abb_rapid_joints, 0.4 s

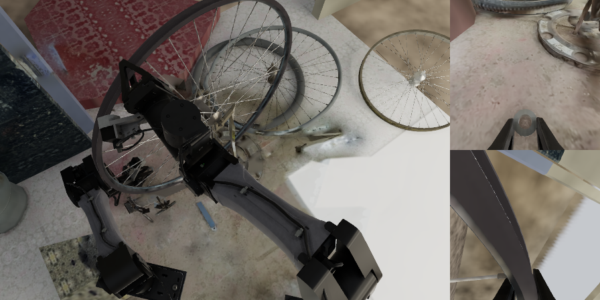R joints 57 112 92 31 8 -116, 350 272 765, 65 75 15, -40 16 91, 19. L joints 47 197 115 10 60 69, 381 427 48, 73 -49 -48, -55 -84 3, 25. Camera 42 28 1194, 40 8 -91, 21 -98 0
T_ROB_R: MoveAbsJ [57.3,112.3,91.6,30.5,7.8,-115.8], vmax, fine, tool0;
T_ROB_R: g_MoveTo 19.5;
T_ROB_L: MoveAbsJ [47.3,197.1,114.5,10.3,59.8,68.5], vmax, fine, tool0;
T_ROB_L: g_MoveTo 25.3;

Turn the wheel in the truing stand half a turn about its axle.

T_ROB_R: MoveAbsJ [57.3,112.3,91.6,30.5,7.8,-115.5], vmax, fine, tool0;
T_ROB_R: g_MoveTo 15.0;
T_ROB_L: MoveAbsJ [47.2,196.5,114.5,10.5,60.0,68.7], vmax, fine, tool0;
T_ROB_L: g_MoveTo 20.9;
